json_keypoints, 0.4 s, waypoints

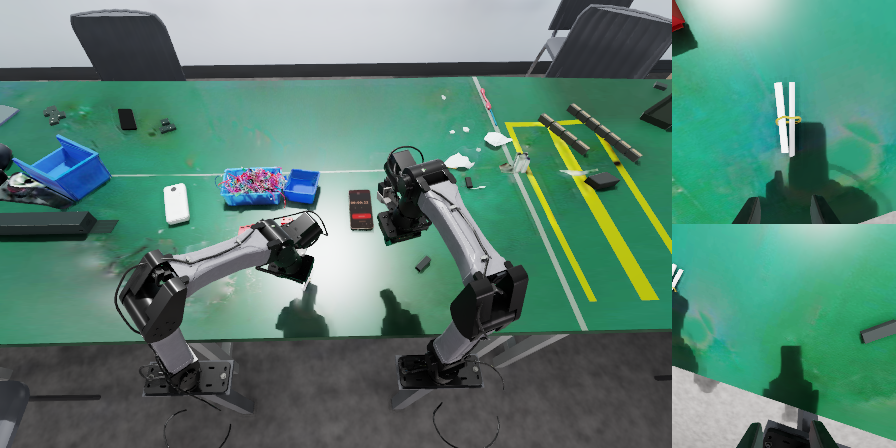R 268 -198 213, 2 13 -99, 30 -95 -12, 29. L 237 40 90, 11 -13 -99, -35 -93 8, 31. Camera -164 -46 989, 52 -2 -85, -3 -100 0
{"right": {"points": [265.4, -213.4, 331.8, 260.8, -174.5, 215.7, 275.8, -221.3, 210.0]}, "left": {"points": [222.9, 55.8, 208.3, 227.6, 16.4, 92.1, 245.8, 64.3, 88.0]}}

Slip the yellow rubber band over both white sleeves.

{"done": true}
